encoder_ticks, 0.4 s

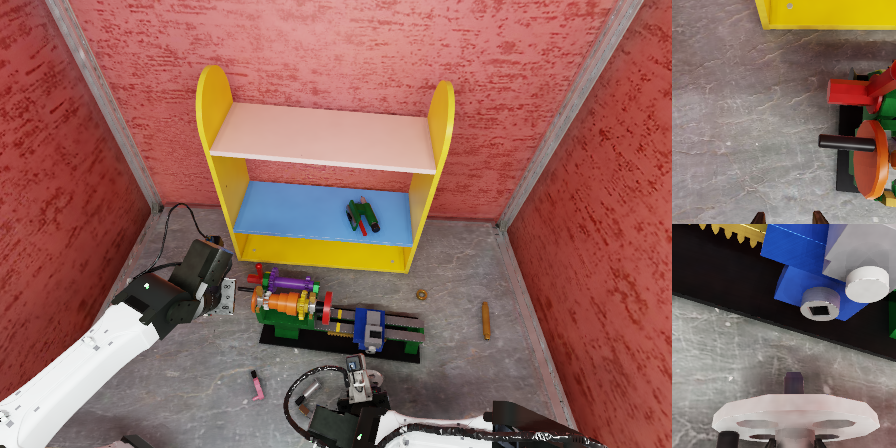R joints 74 86 36 -33 48 56, 184 -116 62, 74 -12 -66, 12 -95 30, 18. L joints -26 75 69 -53 -18 -22, 312 209 222, 58 5 -81, 3 -100 -4, 22. Camera -60 -33 882, 66 0 -75, 4 -100 3
2890,3022,2463,1678,2591,2687,18,1754,2896,2832,1448,1847,1795,22

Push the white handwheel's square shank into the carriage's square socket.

2903,3131,2458,1788,2735,2784,0,1754,2896,2832,1448,1847,1795,22
